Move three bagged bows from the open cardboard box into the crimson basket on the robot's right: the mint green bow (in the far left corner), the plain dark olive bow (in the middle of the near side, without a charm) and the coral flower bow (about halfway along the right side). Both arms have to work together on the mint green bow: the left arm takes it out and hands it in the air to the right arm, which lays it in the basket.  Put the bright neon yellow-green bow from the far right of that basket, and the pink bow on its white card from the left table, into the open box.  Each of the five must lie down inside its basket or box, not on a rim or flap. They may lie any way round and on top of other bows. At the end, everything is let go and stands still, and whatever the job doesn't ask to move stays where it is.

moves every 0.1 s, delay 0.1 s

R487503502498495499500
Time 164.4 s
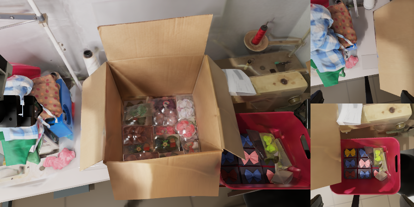C563 R591623306501589546600500499094 L414621309499588547600500501093

R474506504496490498500
R452511507493482496500
R439515508490478495500
R431517508489475494493
R430517509489475494493
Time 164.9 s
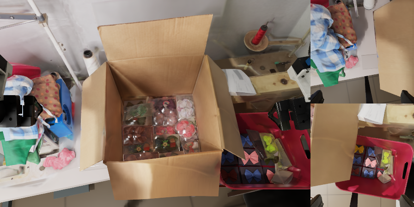C563 R574627309494592538597497523092 L414621309499588547600500501093

R431519508490475494493
R431520508490474494500
R431524507489473494495
R432527507489472494500
R435536505488470495500
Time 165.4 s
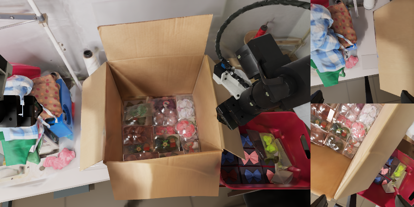C563 R543636313489597521581496559082 L414621309499588547600500501093

R439543503487469496500
R447553501486469498500
R453560501485469499500
R464568499485470501500
R469572499486470503500
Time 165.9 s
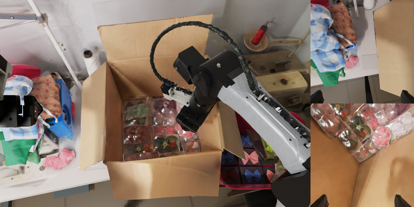C563 R521657315492600499553505584081 L414621309499588547600500501093

R477575493487471504500
R483579488487472505500
R488581481488473505500
R489581479490474506500
R491577478492476507500
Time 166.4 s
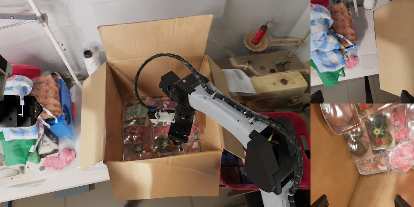C563 R515688313495598480524521595081 L414621309499588547600500501093

R491572479494477508500
R493562482496480508500
R494553486498483507500
R494539489499487506500
R495529491499490505500
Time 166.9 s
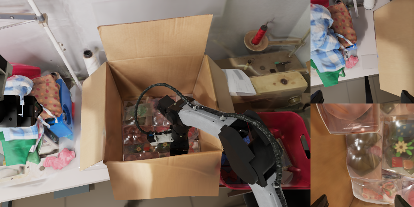C563 R515713306496596474500527596081 L414621309499588547600500501093

R496518492498493504500
R498511491497496502500
R500508490496497501500
R501507488495498500500
R503506486494498500500
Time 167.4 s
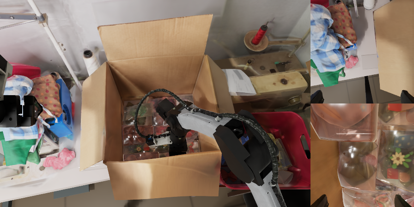C563 R513718307493597477494523597081 L414621309499588547600500501093

R503506486494498499500
R503506487494499499500
R503504490495499499500
R503500493497500499500
R502498496
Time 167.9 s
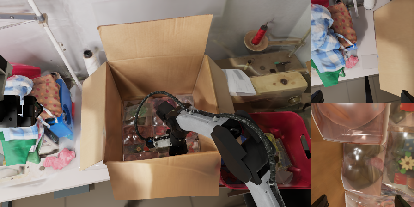C563 R513720305493596473492526596081 L414621309499588547600500501093

R502498498
R500498500
R500498501
R500498501
R499498501
R499498502
R499498502
R499498502
R499498502
R499498502
R499498502
R499498502
R499498502
R499498502
R499499502
R499509499
R499519496
R499528495
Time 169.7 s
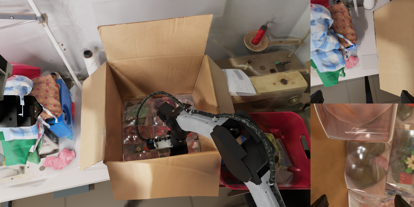C563 R514720303494596471492528596081 L414621309499588547600500501093

R500536494
R501538496
R502537497
R502533498
R502530498
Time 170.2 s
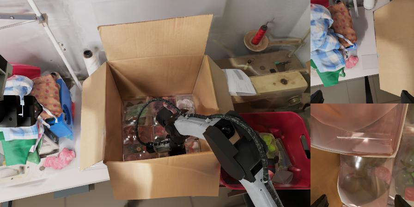C563 R513728302494596472492528596081 L414621309499588547600500501093

R502529498
R502528497
R502523497
R502518498
R502513498
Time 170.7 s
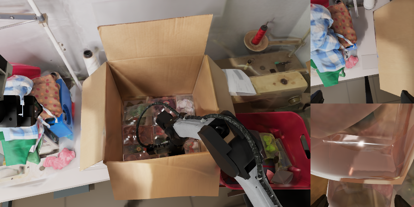C563 R513734302493596472492527596081 L414621309499588547600500501093

R502512498
R502512497
R502512497
R502511497
R502507498
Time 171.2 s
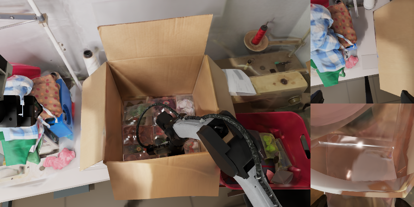C563 R513736302494596472492527596081 L414621309499588547600500501093

R501503500
R501502500
R501502499
R501502499
R501502500
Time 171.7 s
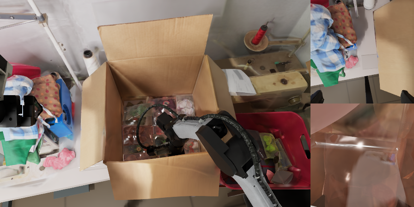C563 R514737302494596472492528596081 L414621309499588547600500501093

hold
hold
R501501500500500500469
R501501499500500500469
R501500499499500499480
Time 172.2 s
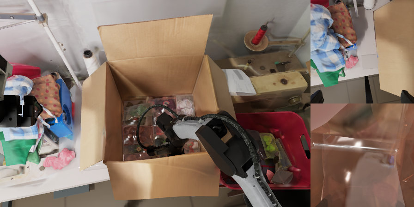C563 R513737302493596472492527596069 L414621309499588547600500501093

R502499499499500499483
R502499498499500499484
R502499499499500499484
R501499499499500499484
R501499499
R501499498
R502499499
R502499499
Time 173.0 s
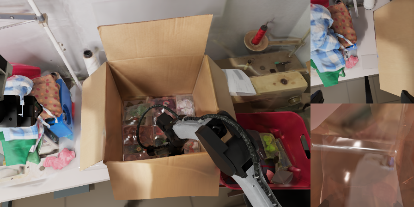C563 R513737302493596472492527596066 L414621309499588547600500501093

R501499499
R501499498
R501499498
R501499499
R501499499
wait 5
R506489502
R511479505501499499490
R516464512505498492490
R519450519509497486490
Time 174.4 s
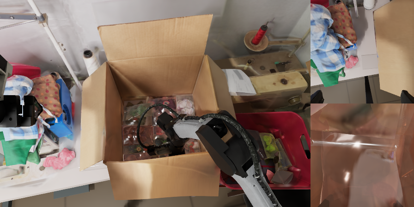C563 R515736302495596472494528596066 L414621309499588547600500501093

R512432528514497486490
R504420537518497489490
R494409538519504497490
R489404533517511502490
R486403524515516506490 L512504504500504503500
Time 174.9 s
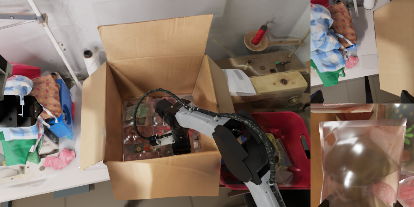C563 R520713310510598483496518598066 L414621309499588547600500501093

R484403519513520508490 L524508507500508506500
R486403513511522509490 L544516514501514510484
R488402510510523510490 L555518519503516514484
R493401505510524512490 L561520523505517516474
R498400501509525513490 L561519526506516517482
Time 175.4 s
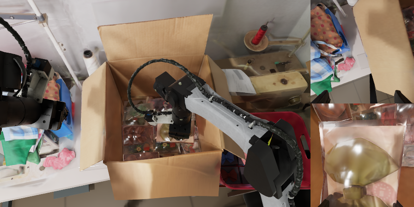C563 R515679316502600494516506598066 L432628311501590544597510478074

R513404497509527515490 L559524530506515518473
R525407497508529516490 L559528532506515519482
R547424494507531516490 L559533531507515519479
R559437495506532517490 L558534531507516518488
R569461493505531517490 L554540531507517518493
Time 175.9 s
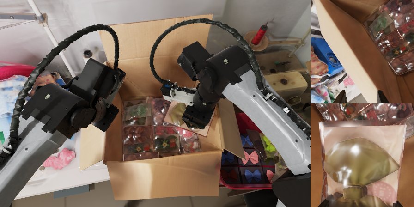C563 R526648314489599501547504588066 L461642319494589546582531451035

R571477494505529518490 L551545531507518518500
R568495496506527518490 L543554530506518517500
R563504502508525518490 L538559530506518516500
R558515506510523517490 L530565530505518514500
R556523509512521515490 L527568531505518513500
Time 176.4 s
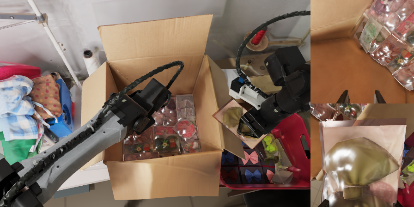C563 R561646305477597501579518558066 L480665326487586549558547433032

R551535510512519513490 L523570531506518513500
R549541513513518511490 L521570531507519512500
R543549515514517508490 L517567530508519511500
R540554516514516506490 L515563530510518510500
R531562517514514504490 L512551530511516509500
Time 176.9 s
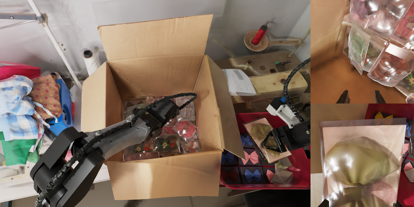C563 R583667298464593504590534527066 L486697334484584552532555423032

R525567519513513502490 L509541529511515507500
R512573521512512500490 L506527526511512505500
R502575523512511498490 L504517522510509504500
R492573527513510495490 L501508518508505503500
R484571532513510492490 L499503513505502502500
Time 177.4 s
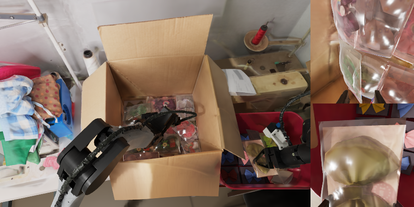C563 R586698291459591504591541509066 L489713340487578562514563423032

R482564539514509490490 L498502508503500501500
R485558544514510487490 L496502505
R493547549516509489490 L496503504
R497538549517509491490 L496503504
R501527546517508494490 L496504503
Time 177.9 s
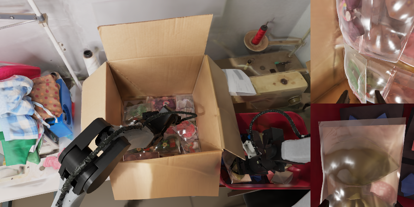C563 R575725291466594501594534504066 L489712342488576564512565425032

R502519541516506495490 L497503502
R502508537515504497490
R503501534514503497490 L501498501
R504497531514502498520 L501498501
R504496528512501498520 L501499501
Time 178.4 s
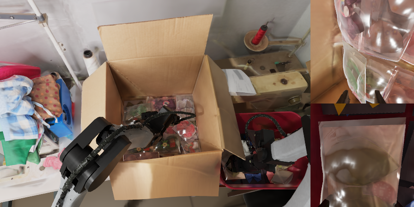C563 R574732295469595506595531500067 L488714343487576564512565425032

R503496526511501498515
R503496524510501498500
R503496522510501498500
R502496519508500499500
R502496514506500499500
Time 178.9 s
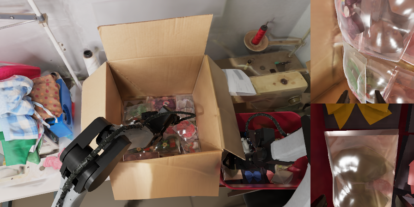C563 R575732298470595510595530501084 L488713343487576564512566425032

R501497509504500500500
R500497505
R500498503
R500498501
hold
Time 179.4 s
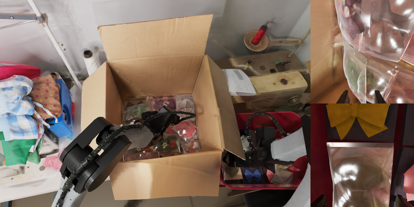C563 R575732301471594515596529502084 L488713343487575564512566426032

hold
hold
hold
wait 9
L498506506500498500500
L496513513500496500500
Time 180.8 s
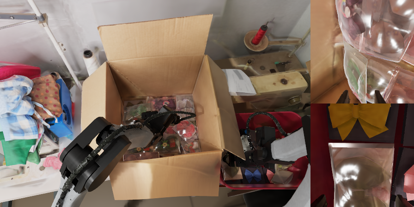C563 R575731302470594515595530502084 L488713343487575564513566426032

L494520518500495500500
L491524517499495501500
L492522513499496501500
L495517511
L497513509
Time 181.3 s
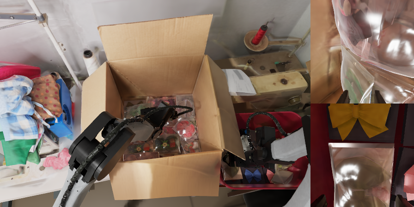C563 R575731302470594515595530502084 L486720350484576563516565426032

L497512508
L498509504
L499506501
L500504499
L501503499
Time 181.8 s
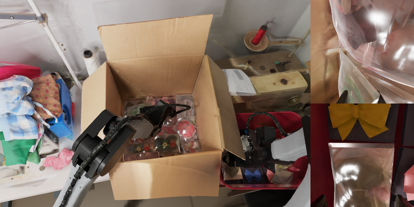C563 R575731302470594515595530502084 L485723353483575564517566427032

L501503499
L501504499
L501504498
L500503498
L501502498
L501502498
L500502498
L501501499
L501501498
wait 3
L499501499500500500468
L499501499500500500468
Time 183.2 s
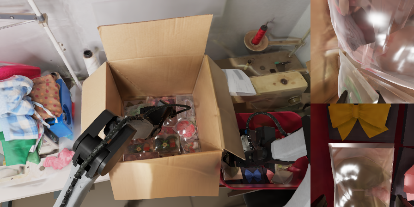C563 R575731302470594515595530502084 L485723353483575564517566427022

L499501500500500500487
L498508492496501500492
L498508492495501500493
L498508492495501500493
L498508492495501500493
L498508492495501500493
L499507493496501500493
L499507493496501500493
L499507493496501500493
L499507493496501500493
R504488498 L499497493496501500493
R508477496 L499487493496501500493
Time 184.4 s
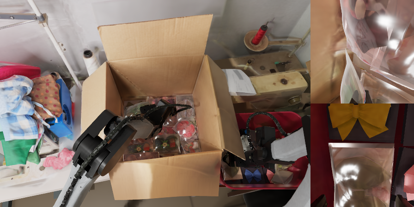C563 R575731302470594515595530502084 L486721355482572567517569430008

R517460495 L500472491496501500493
R525451492 L502458491497501500493
R530449488497498500500 L507446490
R531449488495497501500 L512440490501499499495
R526457487494496502500 L515443489
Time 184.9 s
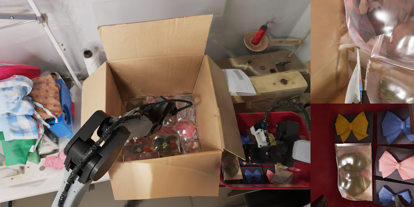C563 R585713303473594522596528501084 L486714350484577561515563424003

R521463485494495503500 L516441493506498499500
R512475484493495503500 L513443502508497499500
R506481486494496503500 L511446509510496498497
R501489490496496502500 L508452514511496498497
R499493494497497502500 L505458516512496498497
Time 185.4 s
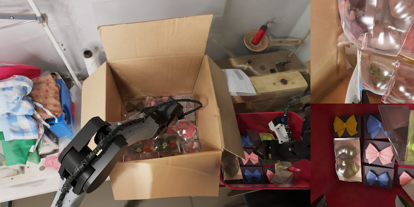C563 R594701302472594518596528501084 L491707342484581556512558420003

R499496497 L503460518512496498497
R500496501 L504460519513496497497
R501497502 L505460520513496497497
R501497503 L506460521513496497497
R501498502 L505463519513497497497
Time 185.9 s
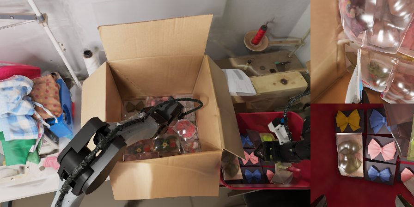C563 R594700300471594516596529503084 L491704343483581556513558420003

L502473514510497498497
L499488507506498500497
L498500503
L499505501
L500506500
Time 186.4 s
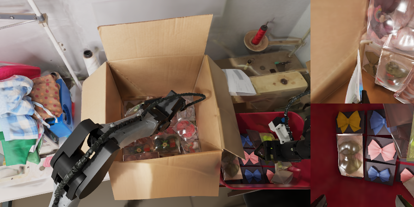C563 R594699300470594516596529503084 L492695347483575564517566427003

L500506499
L500507499
L500507498
L500507498
L499507498
L499507498
L499506498
L499506498
